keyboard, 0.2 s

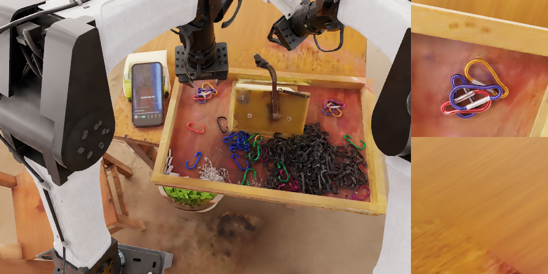R 129 503 486, -43 78 46, 71 -2 70, 22. L -41 491 349, -1 100 7, 100 1 3, 52. Camera 558, -7 91 40, 100 8 0

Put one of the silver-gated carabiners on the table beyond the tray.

R> x1 L> x1
